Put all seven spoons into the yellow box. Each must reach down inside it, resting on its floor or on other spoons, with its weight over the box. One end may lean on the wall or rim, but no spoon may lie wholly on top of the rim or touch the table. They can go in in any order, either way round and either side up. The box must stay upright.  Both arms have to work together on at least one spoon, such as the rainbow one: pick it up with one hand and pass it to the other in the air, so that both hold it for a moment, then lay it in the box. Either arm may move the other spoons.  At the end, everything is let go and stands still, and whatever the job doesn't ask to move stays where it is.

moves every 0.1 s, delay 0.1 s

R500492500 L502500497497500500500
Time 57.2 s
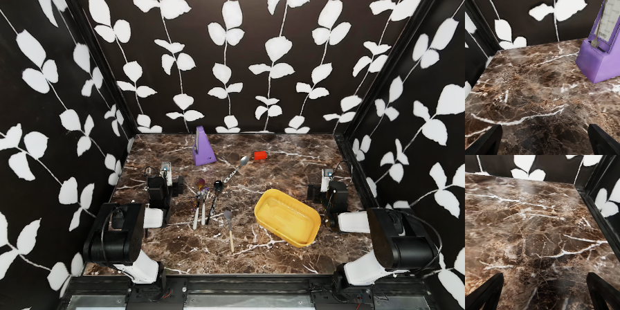C551 R598705374515549586599487490092 L433699382487540591598518506092

R500483500 L505500494495500499500
R500468501498500500500 L511500488489500498491
R500453503498500501500 L516496483485499498491
R500462503 L512496487487499498495
R500482497488500502500 L512498484483498497493
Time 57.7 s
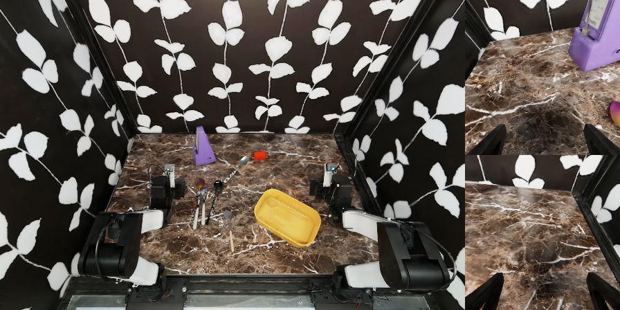C551 R598694375515547587599487490092 L437699378490549586598518501084

R501503492478500503500 L513505477477497497494
R501508492472500504500 L517505472473497497490
R499507492471500505500 L520502469472497497493
R498514489468500506500 L518505465471496497490
R497520485465500506500 L517508461469496497493
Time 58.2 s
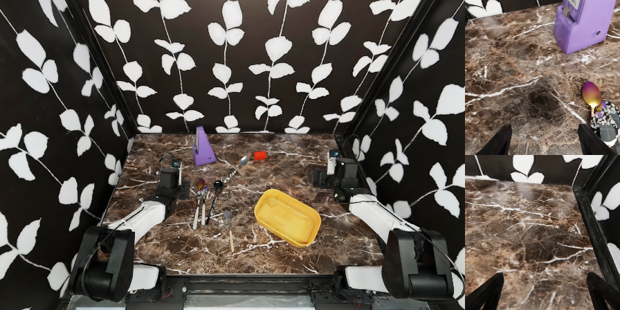C551 R599687377514564576599488492092 L446698372493570572599514496070

R498520482465500506500 L516507460469496497490
R497517482466500507500 L516506460469496498493
R497514481466500507500 L517509460468496498490
R497513481466500507500 L518513459467497497493
R497511480467500506500 L517516460468497497489
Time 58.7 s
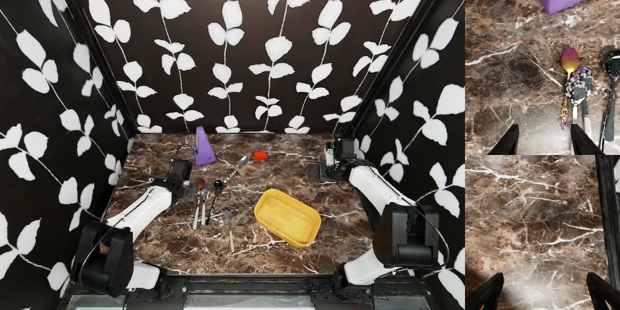C551 R599690377509588547600492495092 L454699361495589545599509493054

R497510478469500506500 L515516463471497497493
R497509477474500505500 L511514469476497498500
R496507478477500505500 L509511474480498498494
R496506480480500504500 L508507479484498498494
R497504484482500504500 L508505483486498498500
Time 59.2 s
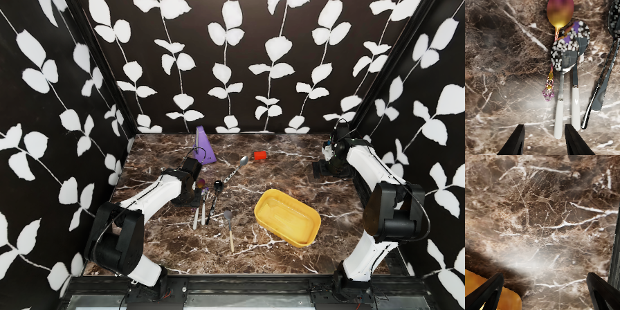C551 R599692376504598521600496496092 L459705351496599517600505493042

R498503485484500503500 L508503486488499499500
R498503486486500503500 L507503487489499499500
R498502487488500503500 L505501489491499499500
R498502488489500503500 L504501489491499499500
R498502488488500503500 L504501489491499500500
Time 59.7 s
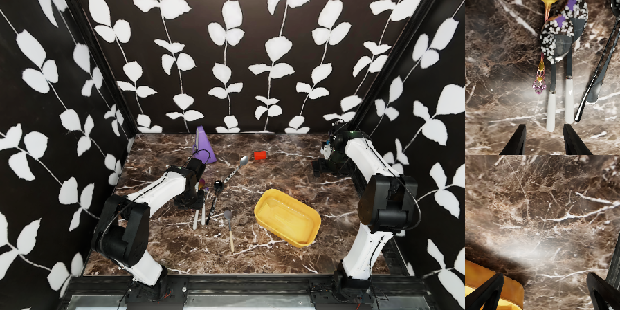C551 R599692375502600509600498496092 L462707348498600506600502493040

R498502489489500503500 L504501490491499500500
R498502489491500502500 L503500491493499500500
R498502489493500502500 L501499492494499500500
R498501490494500502500 L500498494496499501500
R498501492495500502500 L500498494496499501500
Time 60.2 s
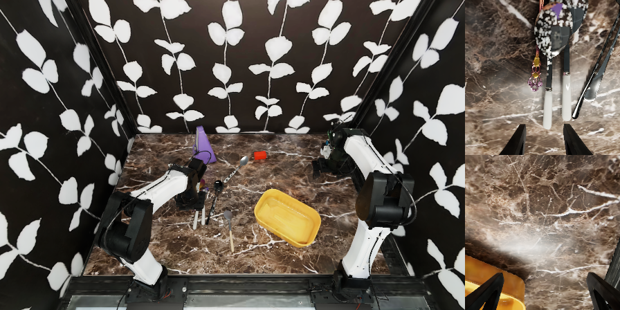C551 R599693374501600503600499496092 L463708347499600502600501493040

R498501492495500502500 L500497495496499501500
R499502494496500501500 L500497495496499501500
R499502495497500501500 L500498495497499501500
R499501497 L499500496
L499500497
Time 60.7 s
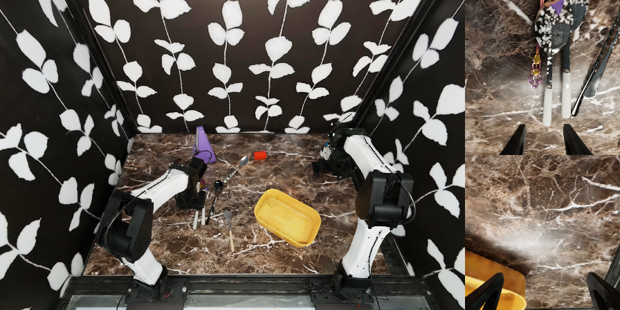C551 R598693372499600499600501496092 L463707346498600500600502493040

hold
hold
hold
hold
hold
L502506500500503499488
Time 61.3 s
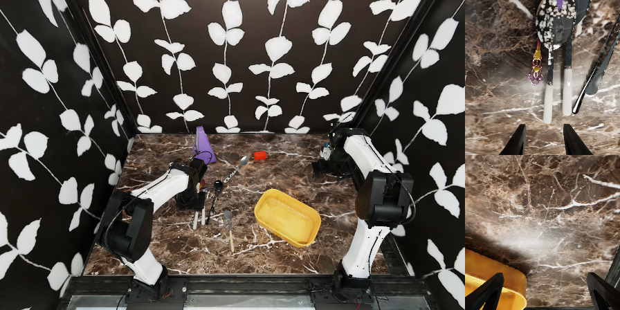C551 R598693372499600499600501496092 L463707345498600498600502494040

L503512500500506499488
L504521500500506499490
L503527498500506500500
L502526497500505500500
L502523498501503500500
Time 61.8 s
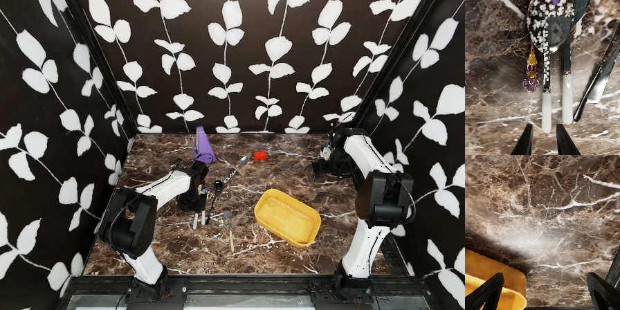C551 R598693372499600499600501496092 L464712345498600497600502490025

L501519501502502499500
L501518500
L500517499
L500515498
L499514498
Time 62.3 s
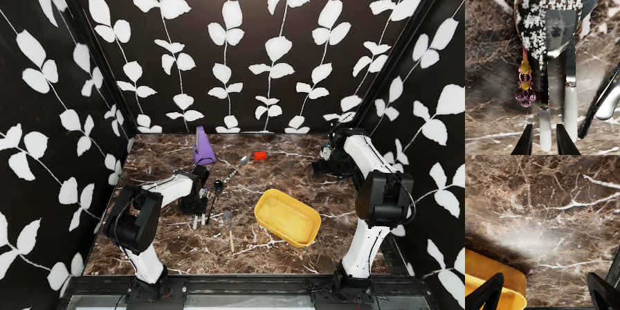C551 R598693372499600499600501496092 L464718346498600498599501490025

L498514498
L498514497500501500500
L498511497
L498508497
L498506497
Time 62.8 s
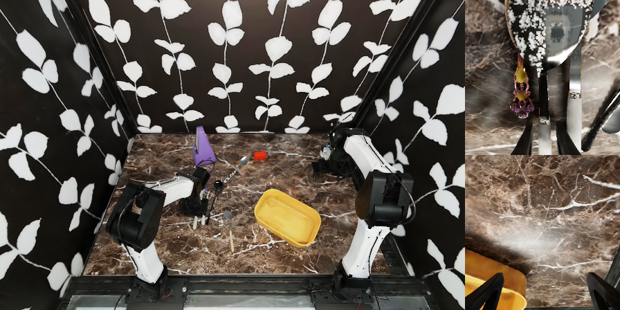C551 R598693372499600499600501496092 L464721346499600499599501490025

L498505497
L498505497
L498505497
L499505497
L499505497
L498505496500501500482
L498505495499501500482
L498505495499501501491
L498505495
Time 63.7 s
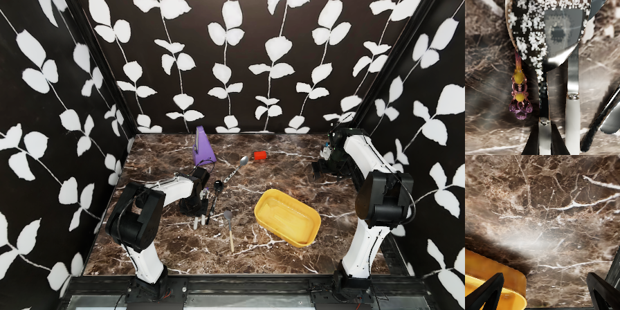C551 R598693372499600499600501496092 L465721346499600499599501489012

L498505495
L497505495
L497500495498500501504
L497495496
L499479498
L500462500499499500500
L501441501
L501425503
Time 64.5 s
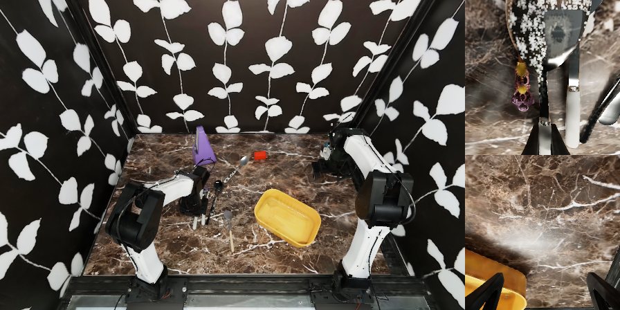C551 R598693372499600499600501496092 L464717346498600497599501489012

L512428497502497499500
L522439489500495499500
L533463483498493498500
L537479482497491498500
L539487486499488497500
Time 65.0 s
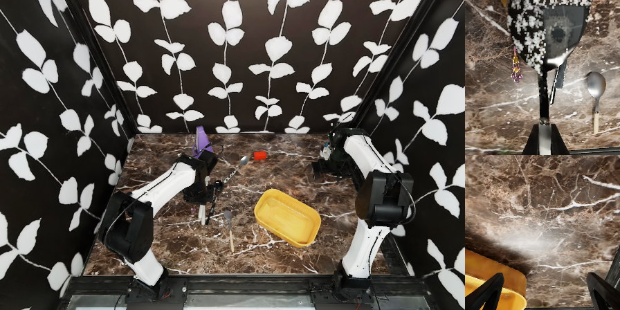C551 R598693372499600499600501496092 L474697347501600501599499490012

L529490493500489498500
L532492497500488497500
L535492498501488496500
L542492498501487496500
L536492498502489496500
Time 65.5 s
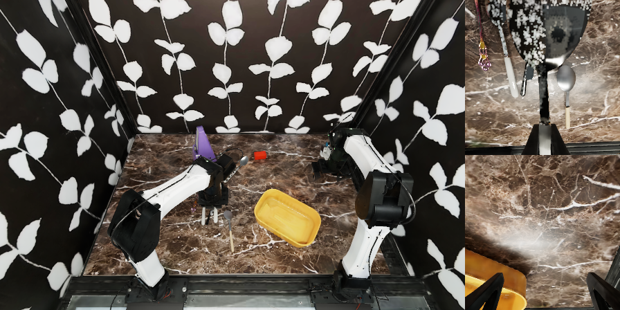C551 R598693372499600499600501496092 L487696342503600500600497499012

L537492500502489496500
L539492501502488495500
L545492501503487495500
L538492501503489495500
L538492500502489495500
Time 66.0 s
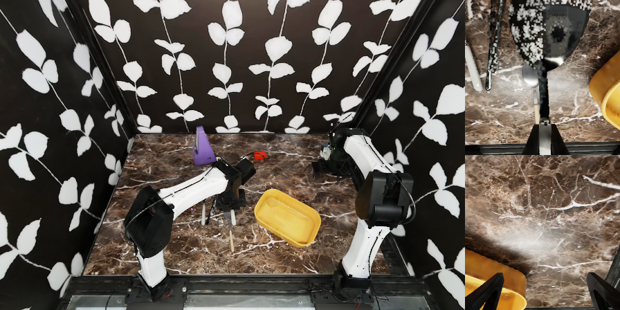C551 R598693372499600499600501496092 L503696339507600501599493508012

L539492501502488495500
L545492501502488495500
L537493500502490495500
L537493499502490495500
L538492500502489495500
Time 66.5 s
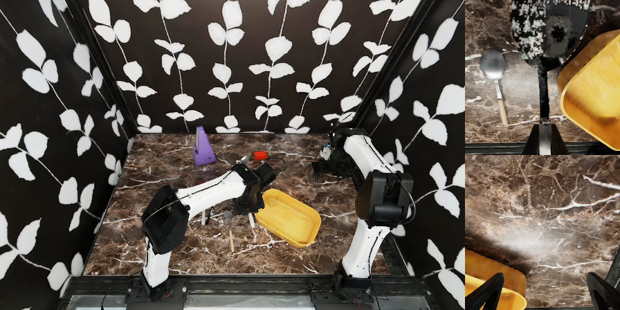C551 R598693372499600499600501496092 L518696337511599503598489516012

L545491500502488495500
L536493500502490496500
L536493498501490497500
L536494499501489497500
L543493500502489496500
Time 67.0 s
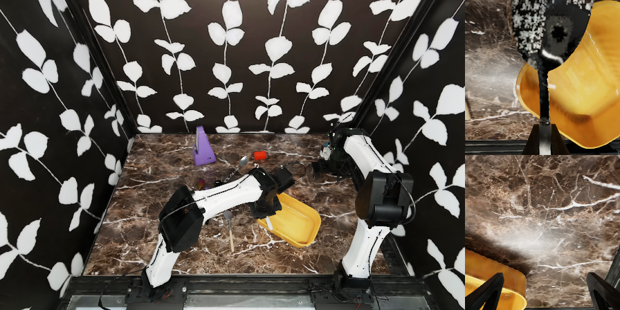C551 R598693372499600499600501496092 L534696335516599504595483525012

L532494500502490497500
L531496497501490498500
L532498499501489499500
L538499500501489498500
L531513499500490501500
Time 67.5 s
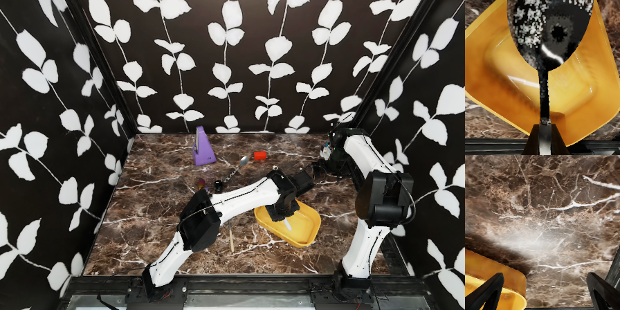C551 R598693372499600499600501496092 L550696334521598506592478534012

L520526497499492504500
L509528499499493506500
L502530502499495506500
L500525504500496504500
L501520504501497503500
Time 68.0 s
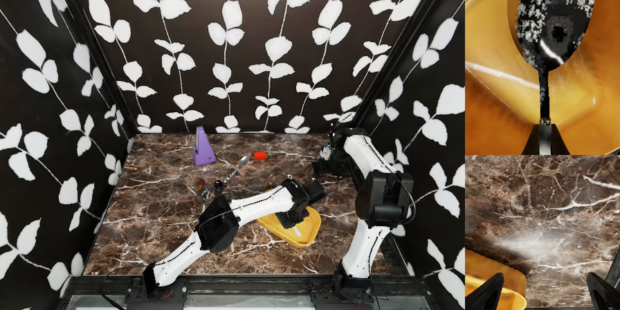C551 R598693372499600499600501496092 L558708332516599504590484540012

L500519504501497503500
L499520504501498503500
L499518504501498503500
L498512504502498502500
L498510504502498502500
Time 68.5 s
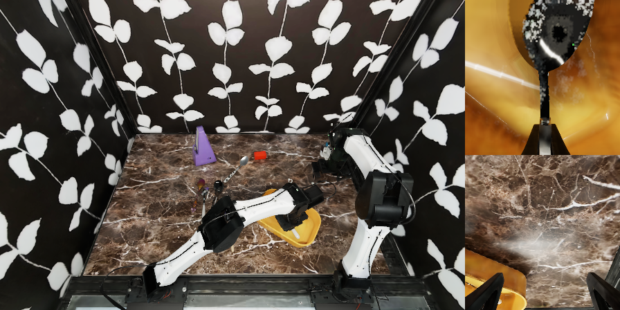C551 R598693372499600499600501496092 L558715332514599503590486541012

L498509504502498502500
L498509504502498502500
L498512503502498502500
L497514503502498502500
L497512503501498502500
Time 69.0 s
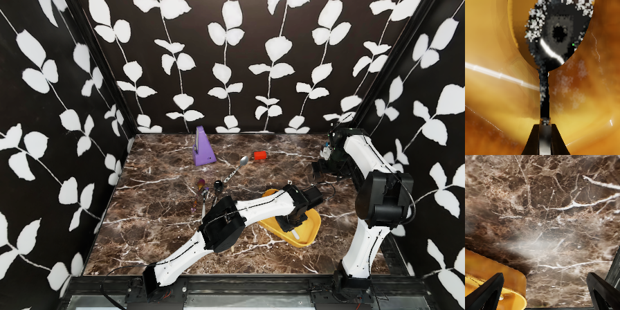C551 R598693372499600499600501496092 L558717332514599503590486541012

L498508503
L499504504
L498503503
L498503503
L498503503
L498503503
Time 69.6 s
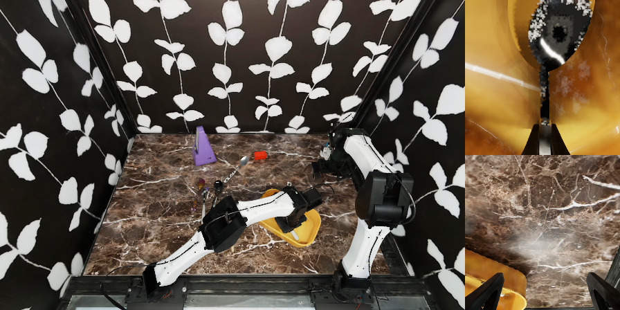C551 R598693372499600499600501496092 L558719332514599503590486541012

L498501502
hold
hold
L499499502
hold
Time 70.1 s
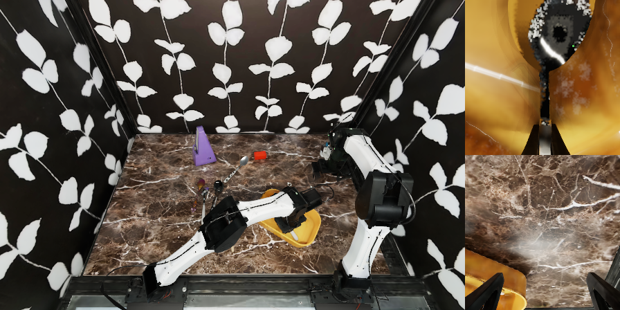C551 R598693372499600499600501496092 L558720332513599504590487542012

hold
hold
hold
hold
hold
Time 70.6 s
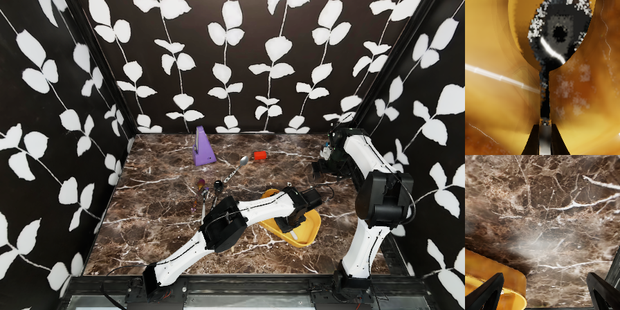C551 R598693372499600499600501496092 L558720333512599505590487542012

hold
hold
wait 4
L501500499500501500514
L501500499500501500512
L501500499500500500508
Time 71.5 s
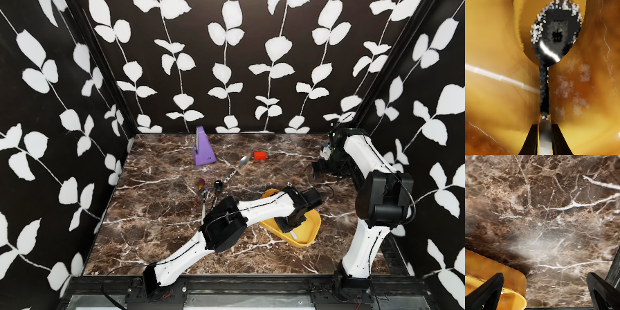C551 R598693372499600499600501496092 L558720333512599505590487542019

hold
L499502499
hold
L499493499
L499484499
L495463501500501500500
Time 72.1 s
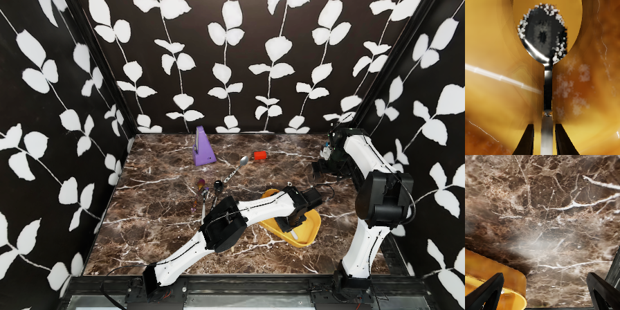C551 R598693372499600499600501496092 L558719333512599505590487542023

L491447501501503499500
L478437502501505500500
L468430502502508499500
L459435506502508499500
L453446510502508498500
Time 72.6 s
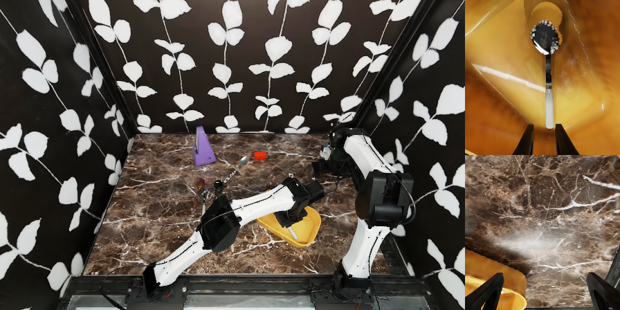C551 R598693372499600499600501496092 L554705333511599504592488538023

L451464509501507500500
L452481507500508502506
L455488507500508501506
L456488507501508500500
L468484507502507498500
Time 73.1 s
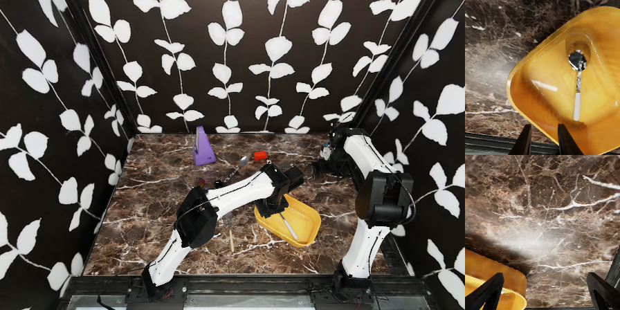C551 R598693372499600499600501496092 L534697336506600501595494532029

L470482509503507496500
L468483509503508496500
L459487508502508498500
L467486509503506498500
L468486509503506498500
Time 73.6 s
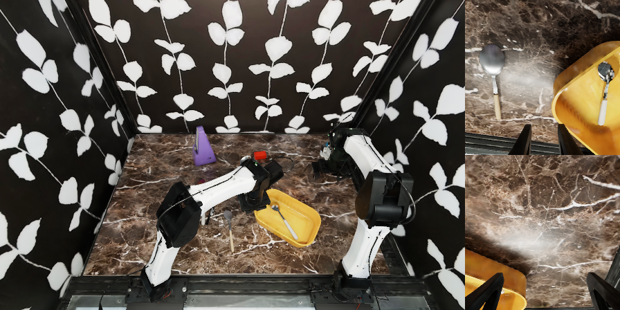C551 R598693372499600499600501496092 L519696340504600500596497526029

L466487508503507498500
L458489508502508499500
L465488508502506498500
L466489507503507498506
L465493505502508499506
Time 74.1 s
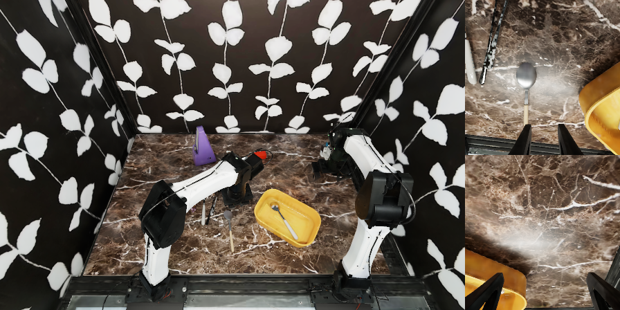C551 R598693372499600499600501496092 L505695344502600499598498521030

L458496505502509500500
L468494506503507499500
L469500506503507499500
L470506507504508498500
L464513507503509499500
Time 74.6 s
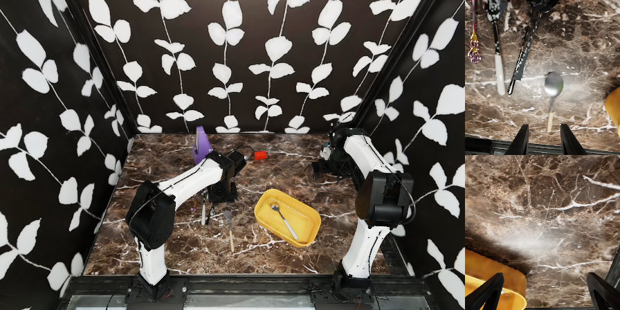C551 R598693372499600499600501496092 L491697346500600496599501515034

L471508508504506499500
L477506509505507498500
L481505509506507498500
L480507507506507498500
L480505508505505499500
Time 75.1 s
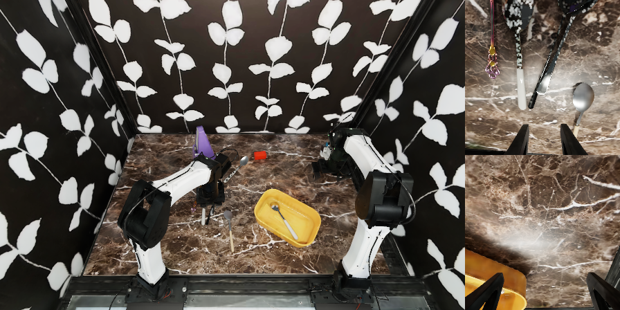C551 R598693372499600499600501496092 L480704347498600494600502509034

L483503508506505499500
L487500508506504499500
L491498505505503499500
L491497505505502499500
L491497504505502499500
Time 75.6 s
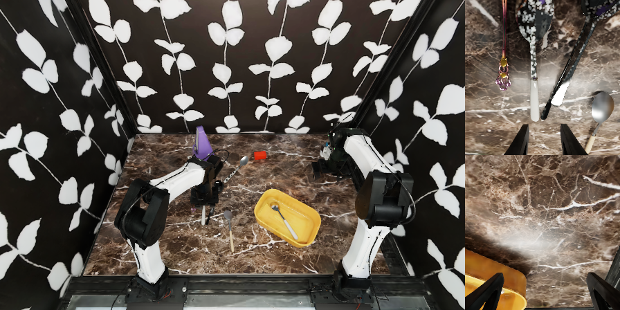C551 R598693372499600499600501496092 L475708349499600494600502505034

L489499503505502500500
L489499503504502500500
L489498504505502500500
L491496504505502500500
L493496503505501500500
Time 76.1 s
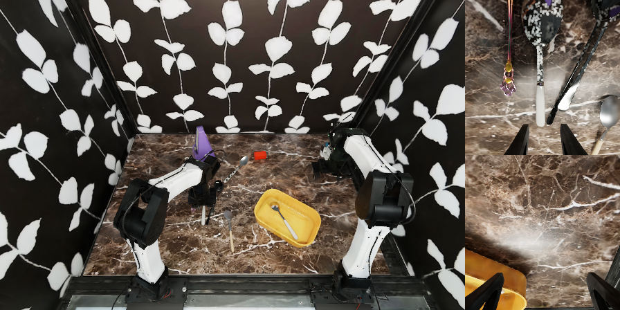C551 R598693372499600499600501496092 L473710349498600494600502503034

L495494503505501500500
L496494502504501500500
L496494502504500500500
L496494502504500500500
L496494502504500500500
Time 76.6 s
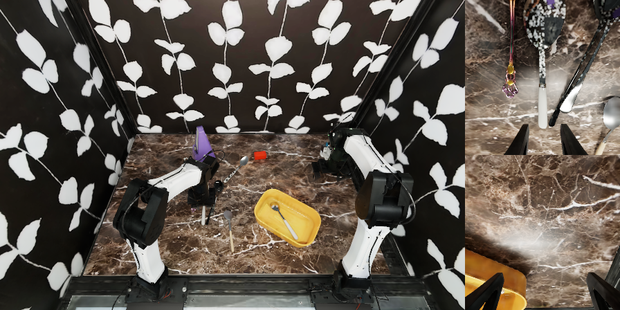C551 R598693372499600499600501496092 L472710350498600495600502502034

L497495502503500499500
L499498501
hold
hold
hold
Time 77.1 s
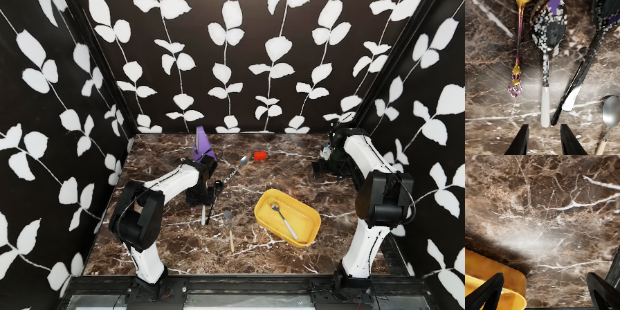C551 R598693372499600499600501496092 L471708350499600498600501502034

hold
L498505503499501500495
L496510506499502500495
L495519506499502501493
L496526505
L498527502498502501500
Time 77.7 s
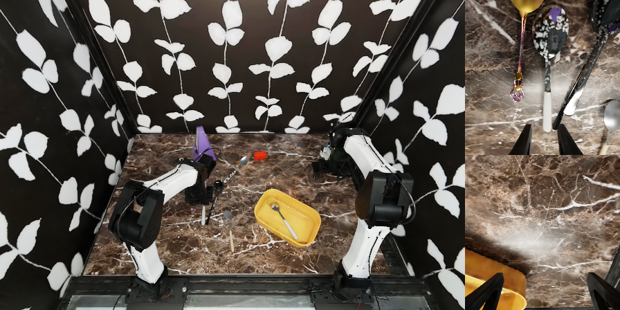C551 R598693372499600499600501496092 L470710352499600500600501501027

L499525502
L500520503
L500519503
L500518501
L499518500
